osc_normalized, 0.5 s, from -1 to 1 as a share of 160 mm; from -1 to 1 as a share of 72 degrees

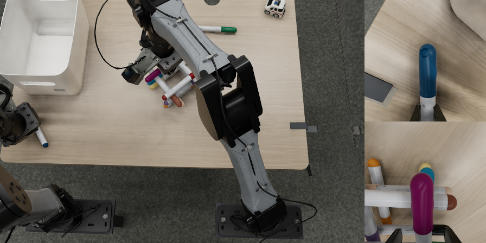R 378 12 71, -2 -1 -100, 73 68 -2, 45. L 225 353 16, 29 -5 -95, 54 -81 21, 13. Camera -26 -45 855, 31 1 -95, 3 -100 0

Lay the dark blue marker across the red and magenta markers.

[0.014, -0.001, 0.230, 0.040, -0.057, -0.001, 0.00, 0.074, 0.050, 0.282, 0.090, -0.117, 0.001, 0.81]
